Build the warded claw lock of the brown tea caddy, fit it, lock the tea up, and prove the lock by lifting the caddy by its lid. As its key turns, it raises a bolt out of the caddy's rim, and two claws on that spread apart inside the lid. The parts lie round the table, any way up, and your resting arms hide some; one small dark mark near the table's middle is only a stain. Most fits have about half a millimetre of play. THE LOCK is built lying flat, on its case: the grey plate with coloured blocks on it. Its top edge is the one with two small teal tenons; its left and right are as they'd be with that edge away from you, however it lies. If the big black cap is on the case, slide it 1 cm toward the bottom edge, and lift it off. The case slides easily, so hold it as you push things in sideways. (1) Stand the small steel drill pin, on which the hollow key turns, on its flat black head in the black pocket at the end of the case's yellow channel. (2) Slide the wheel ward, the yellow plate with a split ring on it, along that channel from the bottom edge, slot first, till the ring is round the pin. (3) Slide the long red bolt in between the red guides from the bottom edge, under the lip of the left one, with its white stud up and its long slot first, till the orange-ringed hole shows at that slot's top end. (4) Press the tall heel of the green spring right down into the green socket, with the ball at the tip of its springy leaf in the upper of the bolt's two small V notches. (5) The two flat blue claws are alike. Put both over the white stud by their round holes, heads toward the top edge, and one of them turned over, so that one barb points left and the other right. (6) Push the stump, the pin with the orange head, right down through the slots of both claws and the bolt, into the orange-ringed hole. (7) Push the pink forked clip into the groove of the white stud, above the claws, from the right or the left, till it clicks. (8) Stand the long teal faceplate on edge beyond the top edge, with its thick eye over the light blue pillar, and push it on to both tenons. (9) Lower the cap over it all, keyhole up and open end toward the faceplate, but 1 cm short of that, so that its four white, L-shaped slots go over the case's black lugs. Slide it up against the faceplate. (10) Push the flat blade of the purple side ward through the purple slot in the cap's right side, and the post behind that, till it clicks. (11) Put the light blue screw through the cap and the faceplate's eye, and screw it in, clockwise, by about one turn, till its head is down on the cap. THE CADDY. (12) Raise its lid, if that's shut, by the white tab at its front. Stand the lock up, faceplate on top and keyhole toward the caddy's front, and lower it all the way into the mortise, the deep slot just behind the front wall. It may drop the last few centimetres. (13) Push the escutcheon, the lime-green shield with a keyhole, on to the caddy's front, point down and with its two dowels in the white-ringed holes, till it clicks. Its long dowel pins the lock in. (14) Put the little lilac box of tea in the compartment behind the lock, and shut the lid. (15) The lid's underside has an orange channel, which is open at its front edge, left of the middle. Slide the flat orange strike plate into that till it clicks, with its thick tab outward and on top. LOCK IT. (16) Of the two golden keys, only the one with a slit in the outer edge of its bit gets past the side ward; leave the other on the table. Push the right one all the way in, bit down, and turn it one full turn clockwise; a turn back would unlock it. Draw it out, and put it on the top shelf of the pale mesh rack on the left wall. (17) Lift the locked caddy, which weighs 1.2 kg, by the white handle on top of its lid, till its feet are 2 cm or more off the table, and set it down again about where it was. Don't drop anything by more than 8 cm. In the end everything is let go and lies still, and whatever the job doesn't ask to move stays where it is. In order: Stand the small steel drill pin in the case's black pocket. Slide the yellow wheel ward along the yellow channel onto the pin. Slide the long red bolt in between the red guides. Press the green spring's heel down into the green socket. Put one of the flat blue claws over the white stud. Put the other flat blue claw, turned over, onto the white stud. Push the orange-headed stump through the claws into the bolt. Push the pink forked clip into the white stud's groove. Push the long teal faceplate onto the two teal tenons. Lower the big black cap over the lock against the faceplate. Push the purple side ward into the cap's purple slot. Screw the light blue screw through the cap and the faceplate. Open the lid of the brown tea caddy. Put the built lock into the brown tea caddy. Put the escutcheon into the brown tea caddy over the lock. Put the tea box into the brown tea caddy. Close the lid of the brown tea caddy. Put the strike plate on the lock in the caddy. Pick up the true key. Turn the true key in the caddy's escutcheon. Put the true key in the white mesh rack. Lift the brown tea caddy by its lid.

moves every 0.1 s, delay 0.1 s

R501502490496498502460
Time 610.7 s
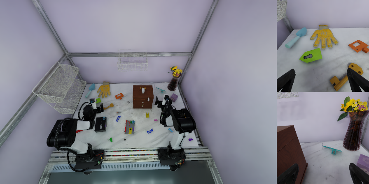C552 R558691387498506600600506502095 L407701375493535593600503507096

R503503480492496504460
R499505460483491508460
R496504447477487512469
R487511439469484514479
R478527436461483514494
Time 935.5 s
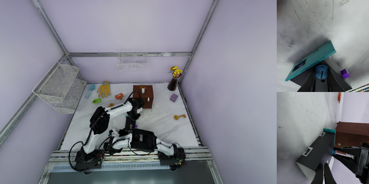C552 R478715323523541588509409540001 L494716344499600499576500435019

R504532490491503500500 L500498502
R504532490491503500500 L501498502
R504532491491503500500 L500498502
R504532490491503500500 L500498502
R504532490491503500500 L500498502
R504532490491503500500 L500498502
R504532491491503500500 L500498502
R504532490491503500500 L500498502
R504532490491503500500 L501498502
R504532491491503500500 L500498502
R504532491491503500500 L500498502
R504532490491503500500 L500498502
R504532490491503500500 L501498502
R504532491491503500500 L501498501
R504532490491503500500 L501498501
R504532490491503500500 L501498501
R504532491491503500500 L500499501500511500490
R504532490491503500500 L500499500500522500490
R504532490491503500500 L501499499500531500490
R504532490491503500500 L501499499500536499490
R504532490491503500500 L502500499499538499490
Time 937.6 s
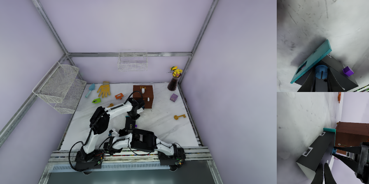C552 R478715323523541588509409540001 L493716344497600500562502422019

R504532490490503500500 L503500498499540499490
R504532490490503500500 L503500497498540498490
R504532490490503500500 L503500497498541499490
R504532490490503500500 L502500497498541499490
R504532490490503500500 L502500496498542499490
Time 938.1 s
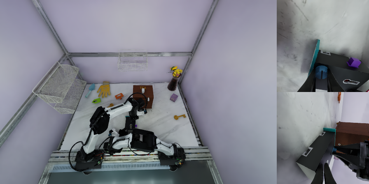C552 R478715323523541588509409540001 L493716344497600502522502402019

R504532490490503500500 L502500496498542499490
R504532490490503500500 L502500496498542499490
R504532490490503500500 L500500500500500500490
R504532490490504500500 L500500500500500500490
R504532490490504500500 L500500500500497500490
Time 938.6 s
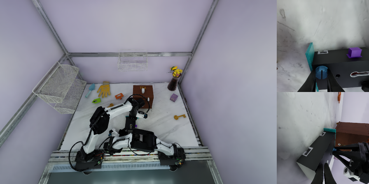C552 R478715323523541588509409540001 L493715344497600502490502401019

R504532490490504500500
R504532490490503500500
R504532490490503500500 L501500499499500499516
R504532490490503500500 L501500499499500499516
R504532490490504500500 L501500499499500499513
R504532490490503500500 L500502494497500499500
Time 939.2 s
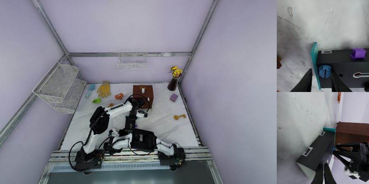C552 R478715323523541588509409540001 L494715346497600506490505401033

R504532490490503500500 L501502493496500499500
R504532490490503500500 L500502494496500499500
R504532490490504500500 L500503494496500500500
R504532490490503500500 L500502494497500500500
R504532490490503500500 L500502494
R504532490490503500500 L499502495
R504532490490503500500 L499502496
